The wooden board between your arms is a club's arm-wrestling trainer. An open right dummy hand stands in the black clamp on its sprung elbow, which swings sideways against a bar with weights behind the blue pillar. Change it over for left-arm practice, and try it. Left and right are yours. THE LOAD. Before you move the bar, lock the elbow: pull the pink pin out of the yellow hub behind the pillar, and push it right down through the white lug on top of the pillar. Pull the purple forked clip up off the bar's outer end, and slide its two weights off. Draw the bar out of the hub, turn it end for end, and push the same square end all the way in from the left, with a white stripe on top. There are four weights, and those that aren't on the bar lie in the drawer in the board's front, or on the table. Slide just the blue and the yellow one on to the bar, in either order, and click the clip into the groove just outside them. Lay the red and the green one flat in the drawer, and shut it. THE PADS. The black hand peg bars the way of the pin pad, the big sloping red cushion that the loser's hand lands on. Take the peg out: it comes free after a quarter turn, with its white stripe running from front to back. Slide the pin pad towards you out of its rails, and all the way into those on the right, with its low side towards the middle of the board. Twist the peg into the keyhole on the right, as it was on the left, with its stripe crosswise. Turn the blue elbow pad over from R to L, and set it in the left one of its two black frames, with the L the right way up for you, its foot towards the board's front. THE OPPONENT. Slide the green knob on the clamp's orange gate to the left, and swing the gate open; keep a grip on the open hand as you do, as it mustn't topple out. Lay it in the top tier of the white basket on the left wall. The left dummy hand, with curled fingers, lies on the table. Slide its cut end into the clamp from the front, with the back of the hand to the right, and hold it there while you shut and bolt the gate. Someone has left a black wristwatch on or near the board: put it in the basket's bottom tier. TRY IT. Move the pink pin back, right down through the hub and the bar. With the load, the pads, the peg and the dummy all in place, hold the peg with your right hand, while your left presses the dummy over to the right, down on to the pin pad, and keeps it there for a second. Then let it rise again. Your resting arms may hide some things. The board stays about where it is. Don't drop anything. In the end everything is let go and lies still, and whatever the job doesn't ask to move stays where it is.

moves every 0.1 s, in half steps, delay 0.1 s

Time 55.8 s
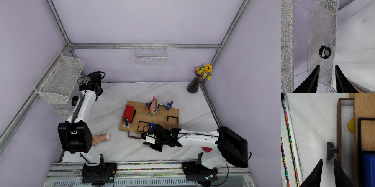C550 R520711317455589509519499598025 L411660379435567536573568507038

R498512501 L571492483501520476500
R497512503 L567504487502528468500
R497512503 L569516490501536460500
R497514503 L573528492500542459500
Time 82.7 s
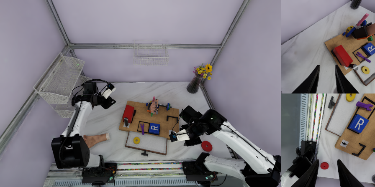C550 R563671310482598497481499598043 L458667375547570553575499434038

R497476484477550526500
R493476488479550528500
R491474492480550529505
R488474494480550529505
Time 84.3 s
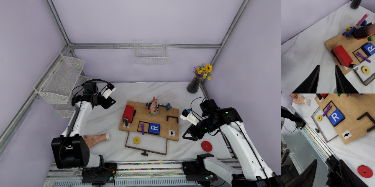C550 R566665317447585500567541562052 L458667375547570553575499434038

R490480542481550528500
R491482546483550529500
R490482552484548528505
R493482558484548528505
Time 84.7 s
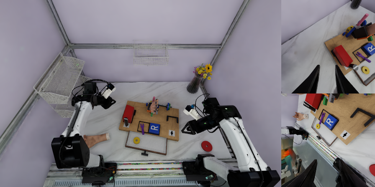C550 R566665323441581503576554537053 L458667375547570553575499434038

R494486562484548528500
R497488567484550528500
R499490568484550528500
R500492572487550529500
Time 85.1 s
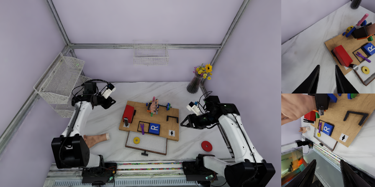C550 R567666330437577509577562515056 L458667375547570553575499434038

R503496577487550529500
R504498581487550529500
R505500586486550530505
R507504587486550530505
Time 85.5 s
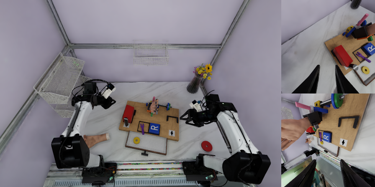C550 R569669341433572517571569485057 L458667375547570553575499434038

R507506587486548530500
R508508589487548529500
R506512590487548529500
R505516591487548529500
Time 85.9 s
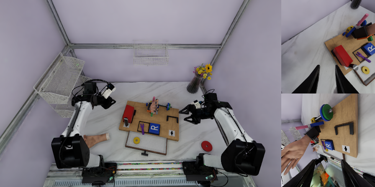C550 R571674351432569523560571463061 L458667375547570553575499434038

R503518590486546530500
R502520591486546530500
R499520588487546531505
R495522586487544531505
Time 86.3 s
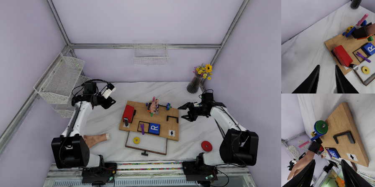C550 R572684363432567531539568438062 L458667375547570553575499434038

R493522583487544531505
R489522581488542533500
R488504561496530524500
R487502557498528523500
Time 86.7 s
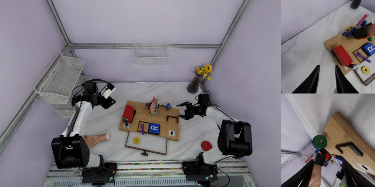C550 R572693371432564537515561423067 L458667375547570553575499434038

R487498554499526521500
R488508551498526523500
R494502541500518516500
R496494539503516513500
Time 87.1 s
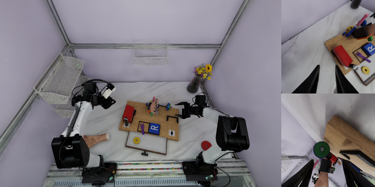C550 R570698376432560541500556417067 L458667375547570553575499434038

R495488538504514512500
R492492535504514512500
R493496529503512510500
R494496528503512510500
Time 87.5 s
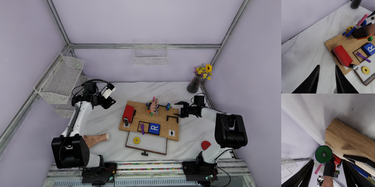C550 R569699379432559544492554416067 L458667375547570553575499434038

R496494529505510509500
R496494529505510509500
R497492525506508508500
R498486520507506505500
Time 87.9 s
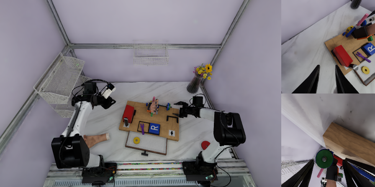C550 R569702381433558546485550415067 L458667375547570553575499434038

R498482517508502504500
R497482515510502502500
R497480515510500502500
R497482515510500502500
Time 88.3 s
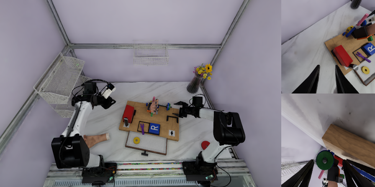C550 R569703382433558547483549415067 L458667375547570553575499434038

R499484511508500501500
R498486510507500502500
R498488507
R498492504
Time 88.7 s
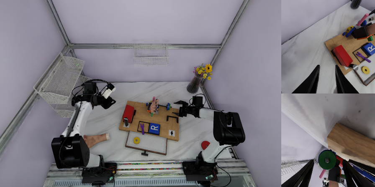C550 R569701383433556549482552416067 L458667375547570553575499434038

R498494501
R497494500
R499496498
R499496498
R499496498
R500496500
